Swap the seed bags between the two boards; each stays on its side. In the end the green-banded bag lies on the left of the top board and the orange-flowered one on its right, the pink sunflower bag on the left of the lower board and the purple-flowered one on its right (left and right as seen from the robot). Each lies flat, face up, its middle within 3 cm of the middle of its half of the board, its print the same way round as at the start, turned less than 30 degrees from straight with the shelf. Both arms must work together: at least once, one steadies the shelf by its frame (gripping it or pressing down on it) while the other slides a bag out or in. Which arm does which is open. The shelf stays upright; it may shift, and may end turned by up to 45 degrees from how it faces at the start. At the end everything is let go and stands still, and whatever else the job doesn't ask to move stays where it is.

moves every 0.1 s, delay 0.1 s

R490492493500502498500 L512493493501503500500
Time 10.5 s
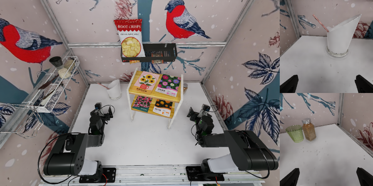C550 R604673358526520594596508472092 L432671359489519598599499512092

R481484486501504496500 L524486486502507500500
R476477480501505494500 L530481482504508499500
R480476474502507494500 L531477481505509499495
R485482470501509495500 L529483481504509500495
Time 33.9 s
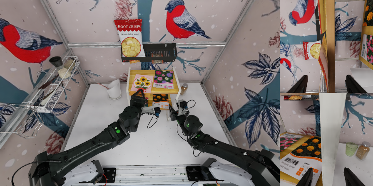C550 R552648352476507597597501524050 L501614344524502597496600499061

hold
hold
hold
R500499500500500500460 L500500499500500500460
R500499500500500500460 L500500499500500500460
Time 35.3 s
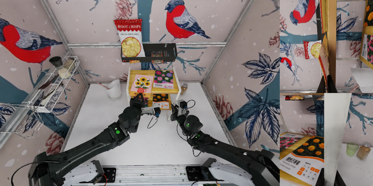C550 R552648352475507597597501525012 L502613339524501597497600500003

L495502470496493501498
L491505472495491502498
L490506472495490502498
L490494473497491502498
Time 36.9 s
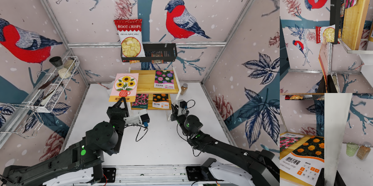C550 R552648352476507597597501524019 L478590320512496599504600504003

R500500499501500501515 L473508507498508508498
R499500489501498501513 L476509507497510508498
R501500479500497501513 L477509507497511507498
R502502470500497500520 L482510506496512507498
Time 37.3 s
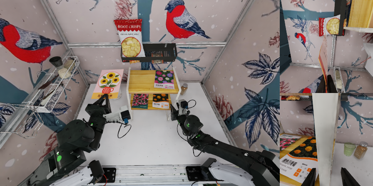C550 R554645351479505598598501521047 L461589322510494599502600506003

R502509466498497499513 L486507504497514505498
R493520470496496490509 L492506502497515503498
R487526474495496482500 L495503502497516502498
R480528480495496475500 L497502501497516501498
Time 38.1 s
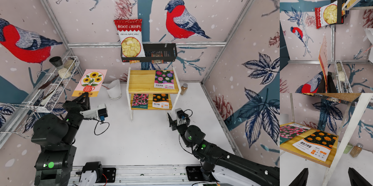C550 R547647337476512596593476526067 L440591325512496599498600504003

R473513495498494470500 L513495500499515498498
R471513496498493470500 L518494499500513499498
R470513496499493470500 L513492498501509499498
R469514496499492471505 L508492498501506499498
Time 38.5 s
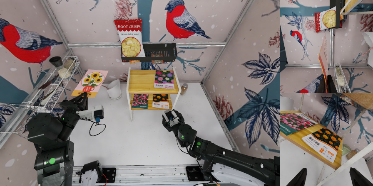C550 R539648336476519595582452531069 L442591326521497598498600503003

R469515496499492471505 L506493499500504499498
R468515497499492471505 L504493499500503498498
R467515497499492471500 L503494500
R466517497499492471500 L503494500
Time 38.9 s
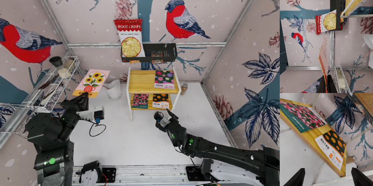C550 R530650336476525594566433535076 L443591325523497597499600504003

R466518496499491471500 L503494500
R466519496499491471505 L502494500
R465519495499491471505 L502494500
R465520495499491470505 L502494500
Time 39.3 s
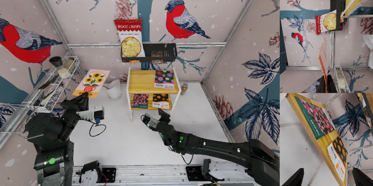C550 R519652337478531592545419538080 L443591325523497597499600503003

R465521495500491470500 L503494500
R477520495499493477500 L503494500
R479520495500494479500 L502496500
R481519494500494480500 L501497501
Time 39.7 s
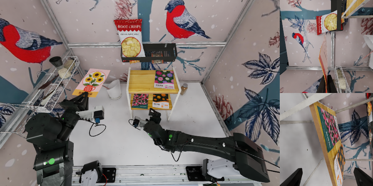C550 R511654337480535592524411539083 L443590325523496597499600504003

R477518494500494481500 L501498501
R482518494499494485500 L502498501
R486517495499495486505 L501498501
R487516495499495487505 L501498501
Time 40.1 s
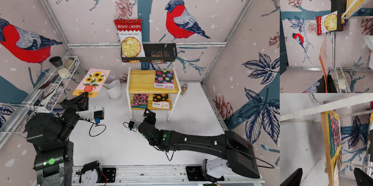C550 R507656336482536591511408539085 L443590325524496597499600504003

R485516494499495487500 L501498501
R485516494499495488500 L501498501
R486517494499495488500 L500498501
R486517494499496488500 L500498501
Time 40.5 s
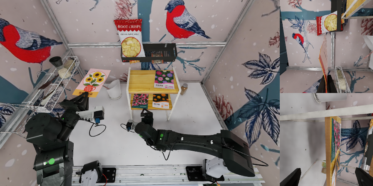C550 R504656336483537592503407538087 L443590325524496597499600504003

R488517494499496489500 L501498501
R490516494499496491500 L501498501
R494516494498497493500 L501498501
R494515494498497494500 L501498501
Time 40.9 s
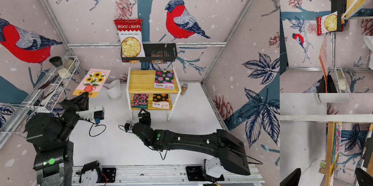C550 R502657336484537592498407537087 L443590325524496597499600504003

R494515494498497495500 L501498501
R494515494498497496500 L501498501
R494516494498497496500 L500498501
R494515495498497496500
R494516494498497496500
R493516494498497496500
R493516494498497496500
R493516494498497496500
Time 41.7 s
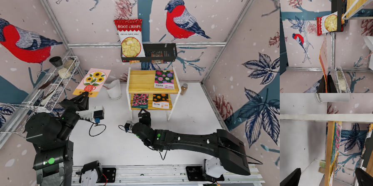C550 R502657336485537592498407537087 L443589325525496597500600504003

R494515495498497496500
R494515495498497496500
R494513495498497497500
R495511496498497497500
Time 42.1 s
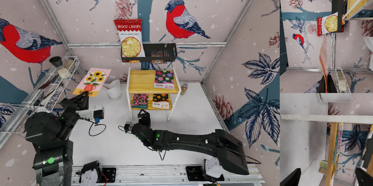C550 R502658336485537592496407537087 L444589325525496597500600504003

R495510496498497497500
R495510496499497497500
R495510496498497497500
R495510496498497498500
R495510496498497498500
R495510496498497498500
R495510496498497498500
R495510496498497498500
R495510496498497498500
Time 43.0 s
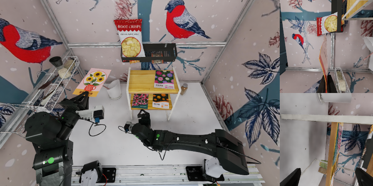C550 R502658336485538591496407537087 L443589325525497597500600503003

R496510496499497498500
R497508497
R498505498
R499505499
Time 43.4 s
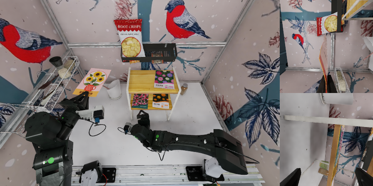C550 R501659335484538591494408538087 L443589325525497597500600503003

R499505499
R500505514
R501506529
R501505533
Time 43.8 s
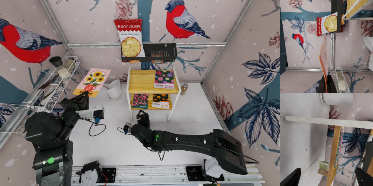C550 R501661339484539591492408538087 L443589325525497597500600503003

R501501541
R497496542
R494493537501498503500
R496498538500498503500
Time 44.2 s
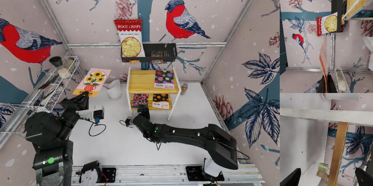C550 R502662350486540591492408539087 L443589325525497597500600503003

R496503538500498502500
R496512531500498502500
R497520522501498502500
R496526511501498503500
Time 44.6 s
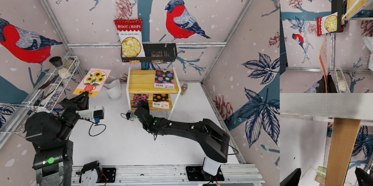C550 R502666360486540590492408539087 L443589325525497597500600503003

R497530505501498503500
R506524497
R515520490
R517519482497499498500
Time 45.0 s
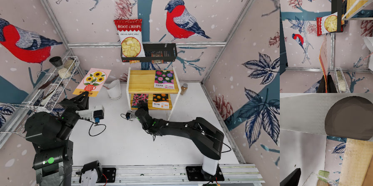C550 R501668360482534592498406535088 L443589325525497597500600503003

R516519475495499495500
R513519471495499495500
R508519467495500495500
R507519466495500495500
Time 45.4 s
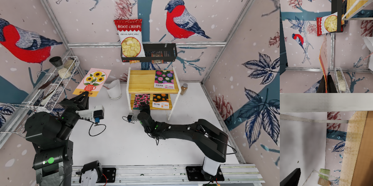C550 R502668353482534592498406534088 L443589325525497597500600503003

R506518466494500495500
R509504478500500496500
R510490488506500496500
R509480496512501498494
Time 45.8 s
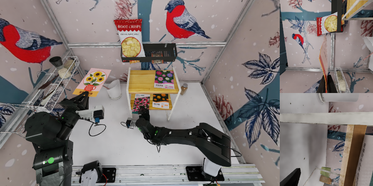C550 R502668347482533593496406533088 L443589325525497597500600503003

R506470499517501500494
R501467498519501503486
R497466497520501506488
R496471496520502507483
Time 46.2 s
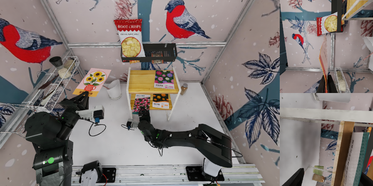C550 R501662347481519596495402518072 L443589325525497597500600503003

R496478495519502506489
R500486497514502504494
R503488498509502503500
R506488500505502504500
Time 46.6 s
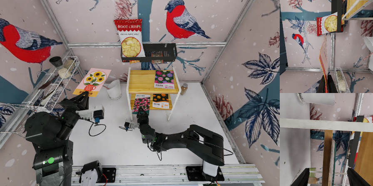C550 R499658346481504598498400504061 L443589325525497597500600503003

R506492499503501503500
R505496499
R505498499
R505498499
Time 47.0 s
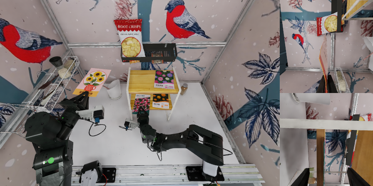C550 R499657346481503598499400503061 L443589325525497597500600503003

R505499499
R505499499
R505499499
R505499499
R505499499
R505499499
R504499499
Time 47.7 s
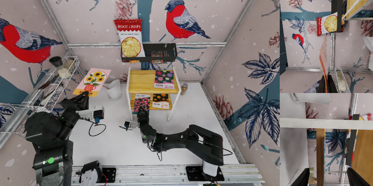C550 R500657346481503598499400502061 L443589325525497597500600503003

R503497500
R502496500
R501496500
R501497500
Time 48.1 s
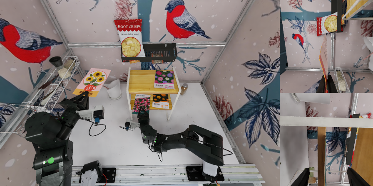C550 R500657346481502598499400502061 L443589325525497597500600503003

R501497500
R501497500
R501497500
R501497500
R501497500
R501497500
R501498500
R501497500501500501460
R501498500500500501460
R501498500500500501460
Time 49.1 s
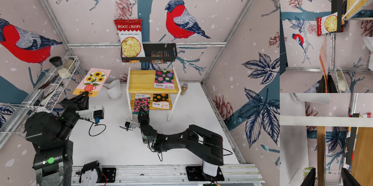C550 R500657345481502598499400502014 L443589325525497597500600503003

R500498501500500500479
R500498500500500500493
R500498501
R500498500
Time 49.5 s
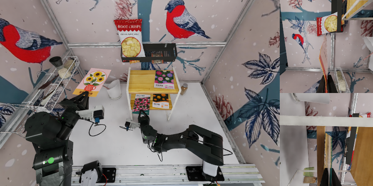C550 R500657345481502598499400502003 L443589325525497597500600503003

hold
R499491488500496500498
R498484476500492500498
R497479463501491501498
R496477457501490501498
R496485465501493500498
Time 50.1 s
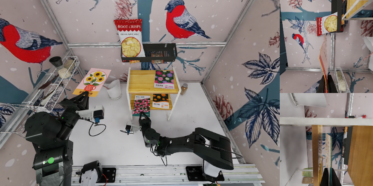C550 R500651336474500596501400501003 L443589325525497597500600503003

R501492467500496498498
R504495466
R506495461501500498498
R507488459
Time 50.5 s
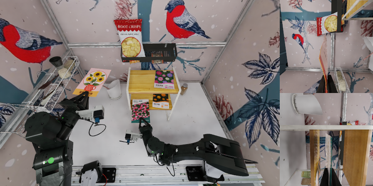C550 R499649323468500595501400500003 L443589325525497597500600503003

R508484462
R509482470501503501498
R509472475501503500498
R509464479501503498498
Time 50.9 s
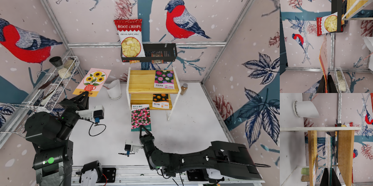C550 R501643311468498595503400499003 L443589325525497597500600503003

R506449486501503498498
R502435492
R500429498500502498498
R499432499500501495498
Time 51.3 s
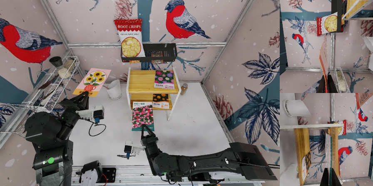C550 R503623308471495595508400498003 L443589325525497597500600503003

R498443505500500492498
R497452510500499490498
R498473524500499490498
R499488537500499491498
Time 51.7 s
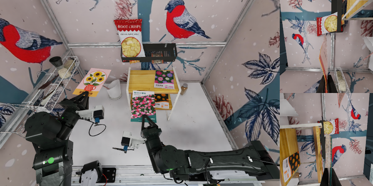C550 R503604310472496596507400497003 L443589325525497597500600503003

R499499538500498493498
R495503537499496496498
R491502537499494499498
R490501537499494500498
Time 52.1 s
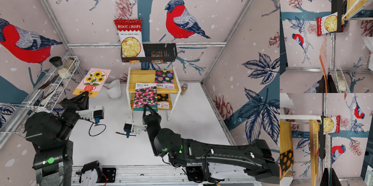C550 R506605325475497597500400497003 L443589325525497597500600503003

R487505537498494500498
R483509532498494500498
R482509528497494500498
R484507520498495500498
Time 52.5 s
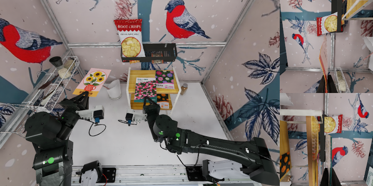C550 R504608336474499596499400499003 L443589325525497597500600503003

R486504517498495501498
R487502515498496501498
R488502516498497501498
R489503514498497501498
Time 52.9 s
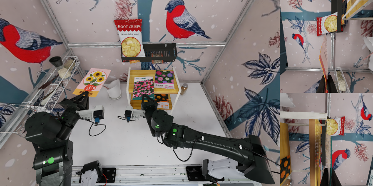C550 R503609340472500596500400500003 L443589325525497597500600503003

R490504513498497501498
R491504512498498500498
R491503513
R491503512
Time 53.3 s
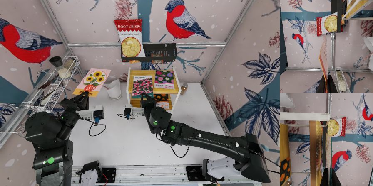C550 R502610342472501596499400500003 L443589325525497597500600503003

R492503510
R493502508
R493500506
R493499505
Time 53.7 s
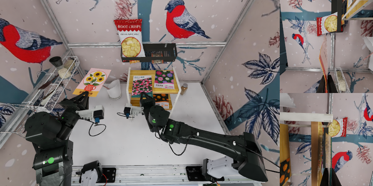C550 R501611343472501596499400501003 L443589325525497597500600503003

R493499505
R494500505
R494501505
R494501505
R494501505
R494501505
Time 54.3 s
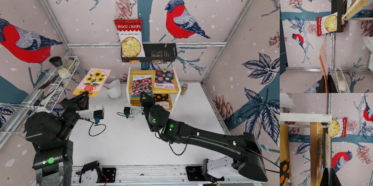C550 R501610344471501596499400501003 L443589325525497597500600503003

R495501504
R497501502
hold
hold
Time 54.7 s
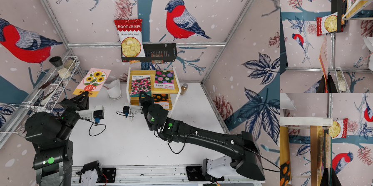C550 R500611345470502596499400502003 L443589325525497597500600503003

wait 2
R500503500
R500507500
R499512500
R499516500
R500516499500501500518
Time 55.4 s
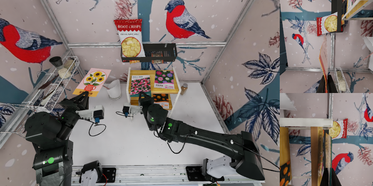C550 R500612345470501595500400501003 L443589325525497597500600503003

R500514499500501500518
R501510499500501501533
R501509498500501501520
R502512499494502498524
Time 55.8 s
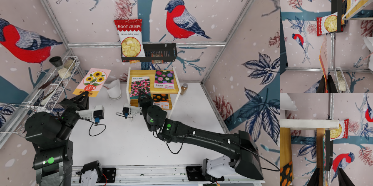C550 R499613345470501595500400502039 L443589325525497597500600503003

R503514500488504496514
R504515501483506494520
R505514501481507494514
R507519501479507493521
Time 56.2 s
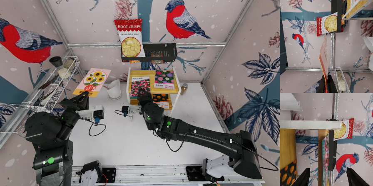C550 R499613346472512595500401513066 L443589325525497597500600503003

R509527500478508490514
R510534500479507490515
R512538500481507490509
R512545499486505491505
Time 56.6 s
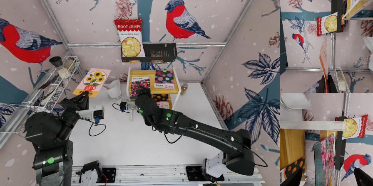C550 R499616347479531593498405531088 L443589325525497597500600503003

R509547498491503493500
R505536505495502495500
R503525513497501497500
R501513521
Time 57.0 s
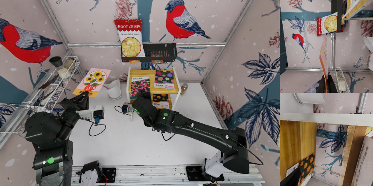C550 R501625349483537591496407537088 L443589325525497597500600503003

R499513524498500497500
R497513524498499496500
R496513523498498495500
R496513522498498495500
